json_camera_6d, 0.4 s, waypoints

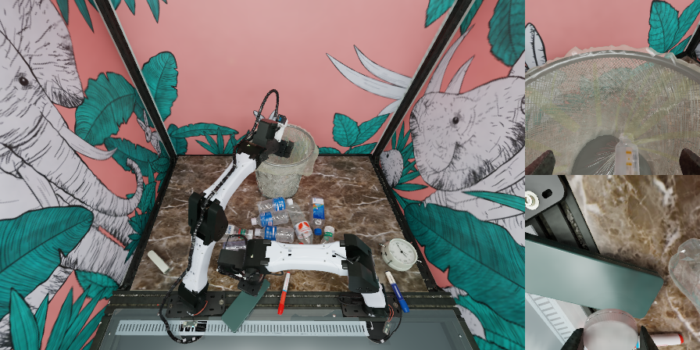R -32 367 716, -6 67 74, 39 -67 63, 38. L 80 -136 877, 47 -26 84, 85 39 -35, 90. Camera 877, 0 -65 -76
{"right": {"position": [-0.032, 0.367, 0.716], "rotation": [-0.918, -0.328, 0.222, 0.391, -0.669, 0.632], "gripper": 0.038}, "left": {"position": [0.080, -0.136, 0.877], "rotation": [0.240, -0.881, -0.408, 0.850, 0.394, -0.351], "gripper": 0.090}}

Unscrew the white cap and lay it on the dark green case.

{"right": {"position": [-0.019, 0.378, 0.732], "rotation": [-0.916, -0.294, 0.273, 0.401, -0.703, 0.587], "gripper": 0.000}, "left": {"position": [0.076, -0.146, 0.870], "rotation": [0.220, -0.874, -0.433, 0.867, 0.379, -0.324], "gripper": 0.091}}
